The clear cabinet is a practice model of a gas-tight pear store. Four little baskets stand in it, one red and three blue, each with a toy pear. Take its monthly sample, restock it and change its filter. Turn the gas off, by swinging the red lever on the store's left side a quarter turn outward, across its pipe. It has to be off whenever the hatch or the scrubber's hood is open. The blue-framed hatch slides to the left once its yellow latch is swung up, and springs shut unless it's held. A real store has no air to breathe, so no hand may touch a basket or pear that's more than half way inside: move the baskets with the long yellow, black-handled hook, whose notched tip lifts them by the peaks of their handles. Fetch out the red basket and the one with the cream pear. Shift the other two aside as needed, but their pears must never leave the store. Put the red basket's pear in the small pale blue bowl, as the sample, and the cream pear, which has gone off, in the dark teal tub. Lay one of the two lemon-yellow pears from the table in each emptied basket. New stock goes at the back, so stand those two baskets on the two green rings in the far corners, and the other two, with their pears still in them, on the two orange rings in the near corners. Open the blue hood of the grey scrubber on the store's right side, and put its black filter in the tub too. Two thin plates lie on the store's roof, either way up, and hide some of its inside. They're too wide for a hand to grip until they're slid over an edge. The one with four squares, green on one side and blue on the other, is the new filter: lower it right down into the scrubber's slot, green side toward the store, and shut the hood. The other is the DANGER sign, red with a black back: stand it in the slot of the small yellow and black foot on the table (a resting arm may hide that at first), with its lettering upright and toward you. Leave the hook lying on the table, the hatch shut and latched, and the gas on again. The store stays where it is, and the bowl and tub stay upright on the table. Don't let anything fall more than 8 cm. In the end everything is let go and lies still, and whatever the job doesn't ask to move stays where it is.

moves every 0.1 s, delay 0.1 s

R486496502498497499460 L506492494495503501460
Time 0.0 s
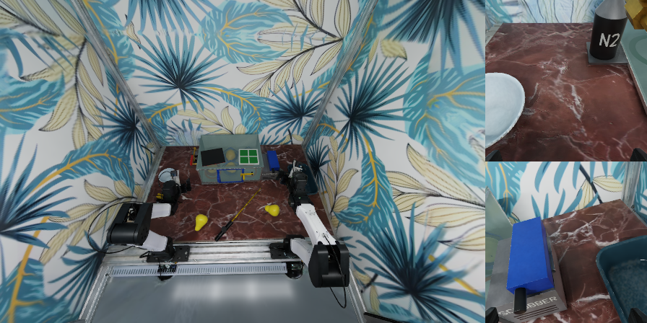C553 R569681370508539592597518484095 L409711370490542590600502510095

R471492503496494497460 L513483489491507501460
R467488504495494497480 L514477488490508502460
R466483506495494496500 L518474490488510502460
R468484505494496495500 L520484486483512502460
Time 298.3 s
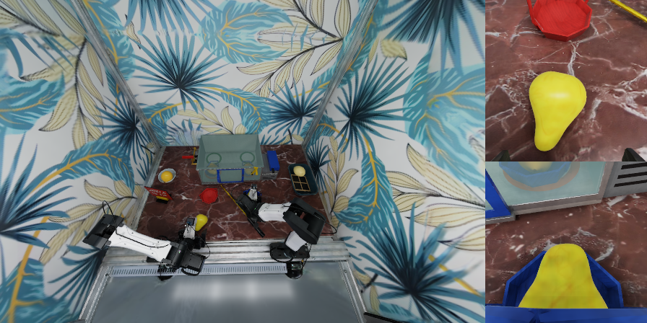C553 R520721349509563577599500488055 L448713298514565575599494487083

R501500500500500500527 L504507529506502502508
R500500500500500500523 L503507528506502503500
R498493504503501502500 L509509525505505502500
R498493505503501502500 L515512523503507502500
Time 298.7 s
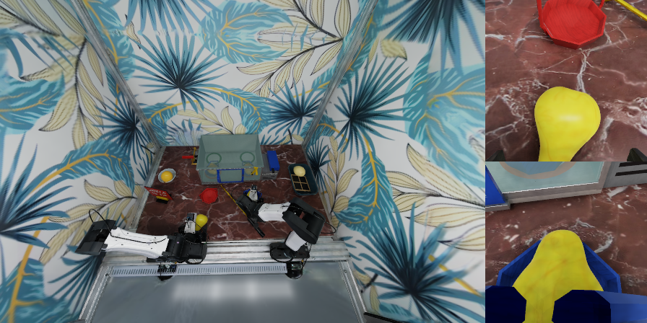C553 R521723347509566575599498489081 L447716305513565575599492491090

R497480496504502502500 L508518523501504504500
R496468487505503503500 L508519518499505505500
R496456481506504503500 L509518514498506504500
R496455488508505504500 L506515510499505504500
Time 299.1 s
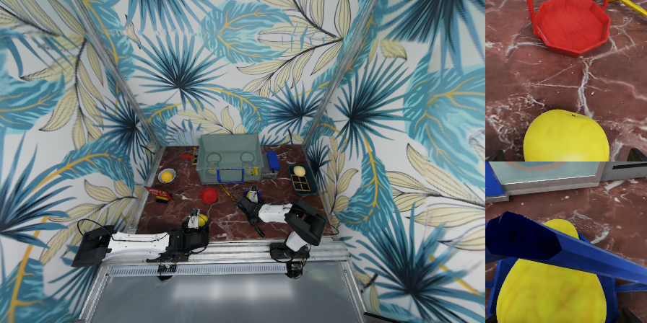C553 R521722343509568573599497490081 L448721312511565576599494491090

R498453488509505503500 L506509505499505503500
R502455482508504502500 L507502501500505501500
R501455479508502501500 L504500501500503501500
R500463483506495501500 L497499501501501503500
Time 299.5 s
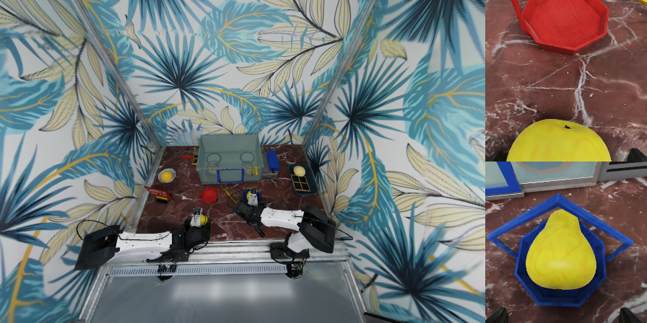C553 R520714335508568573600498491081 L449724313513566574599495487090

R500473488504489499500 L493496502503499505500
R500480492503483499500 L493497501502499505500
R497484493502477498500 L492498501502499505500
R494483496503474498500 L493497502502498504500
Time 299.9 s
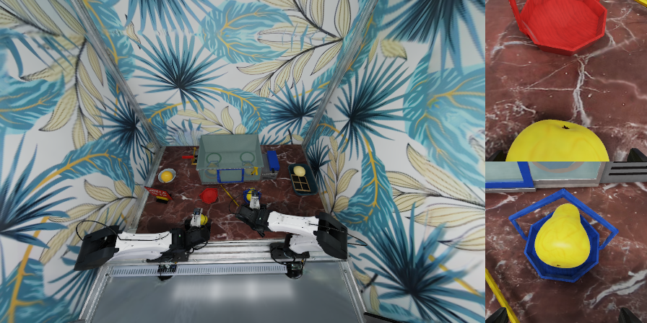C553 R521709329501569572600496502081 L449724313513566574599496487090

R490480499504472500500 L495497503503498504500
R490480499504472499500 L495497503503498504500
R492481498503472498500 L495497503503499504500
R493482497503471497500 L496496503503499503500
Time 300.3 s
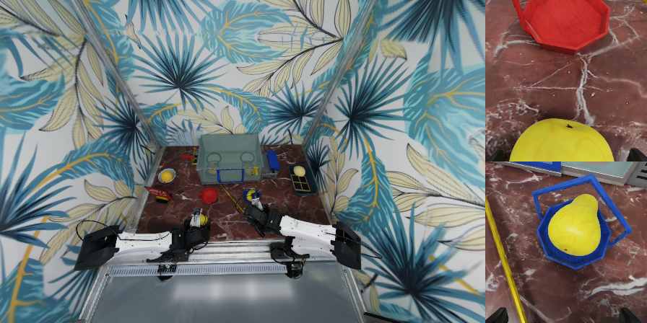C553 R522708326485572568596493528081 L449724313512566574599497487090

R495483495502470496500 L496496503502499503500
R495482494503469496500 L496496503502499503500
R493480494503469497500 L496497502502499503500
R492476494505469498500 L497497502502499503500
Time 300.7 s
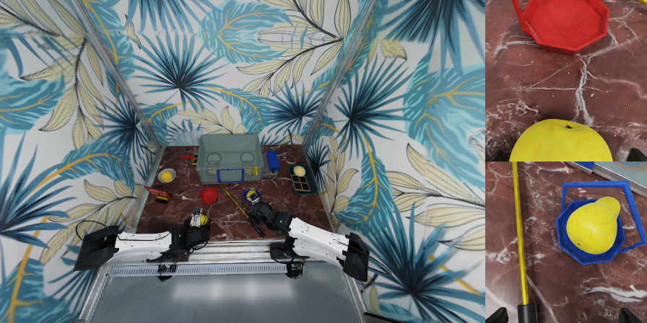C553 R522706323472576559584490553081 L449724313512566574599496487090

R490472495506468499500 L496497502502499503500
R489468496507468500500 L496497502502499503500
R489465498507468501500 L496497502502499503500
R490471497506468500500 L496497502502499503500
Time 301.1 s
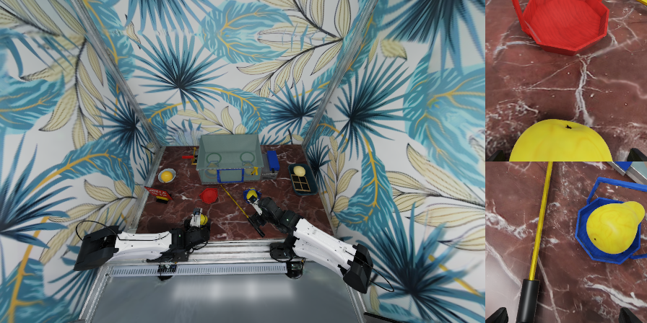C553 R523704320461579547567489574081 L449724313512566574599496487090

R491478495505468499500 L496497502502499503500
R492485493504467498500 L496498502502499503500
R492488494504467498500 L496497502502499503500
R493488495505467499500 L498497502502499502500
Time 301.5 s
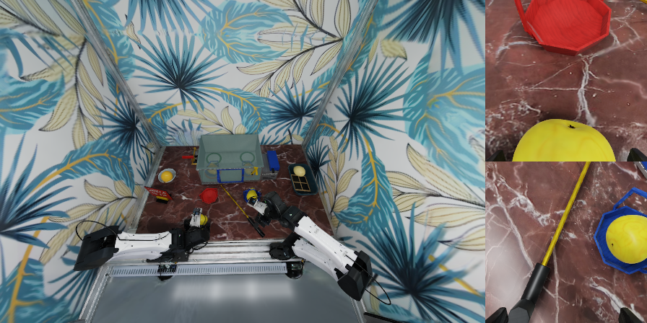C553 R524703318454583532544490589081 L448724313511565575599497487091

R493486495506467500500 L498497502
R494485496507468501500 L499497502
R495485496506468501500 L500497502
R496487496506469501500 L500497502
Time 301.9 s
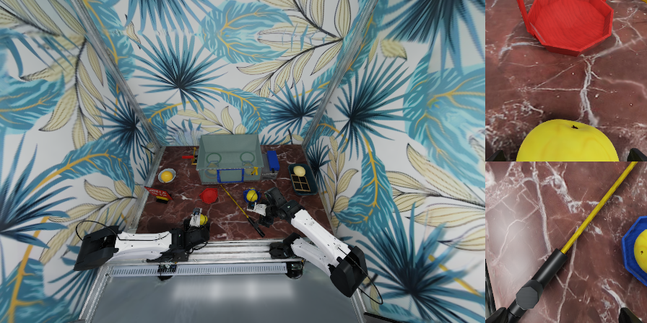C553 R525705314452587513517494598081 L448724314511565575599498487091

R497488496506469501500 L500498502
R498490495506469501500 L500498502
R499491495505469501500 L500498501
R500491496505469500500 L500497501
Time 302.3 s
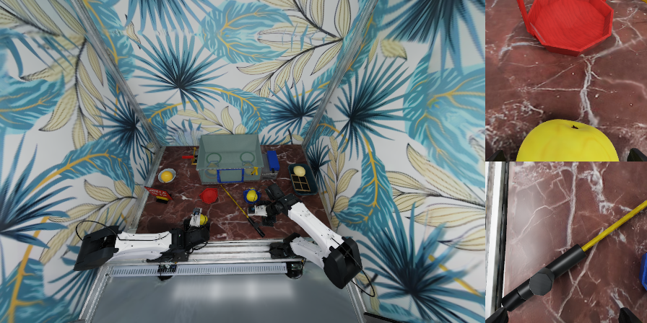C553 R525705311453588497490498600081 L448724314511565575599498487091

R500492496505470500500 L500497502
R503494496505470499500 L500498501
R505496496505470497500 L500498501
R506498496504470496500 L500498502
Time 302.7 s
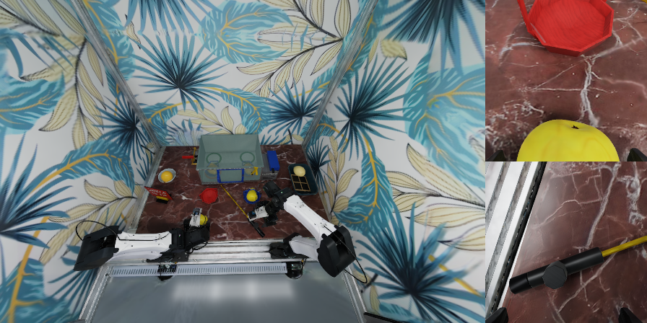C553 R526706308459590483464502593081 L448724314511565575599498487091

R507499497504472495500 L500498501
R507499499505478496500 L500498501
R505498500505482497500 L500498501
R504497501504485497500 L500498501
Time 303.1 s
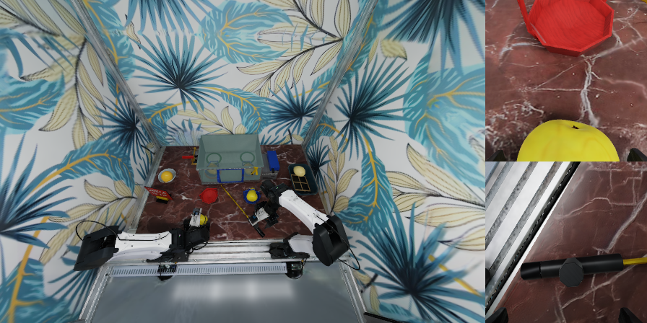C553 R528708306468591472444506583081 L448724314511565575599498488091

R502497505505489498500 L500498502
R501497507506492500500 L500498501
R501497510508495501500 L501498501
R500498512509497501500 L501498501
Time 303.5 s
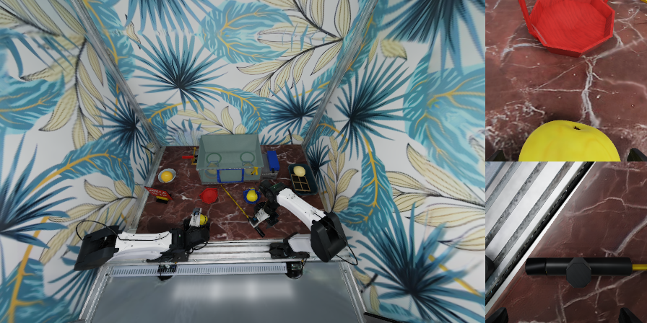C553 R529709306473591469438508578081 L447724314510565576599499488091

R499498513509498501500 L501498501
R499499513509498502500 L501498501
R499498511509498502500 L501498501
R499498509508498501500 L501498501
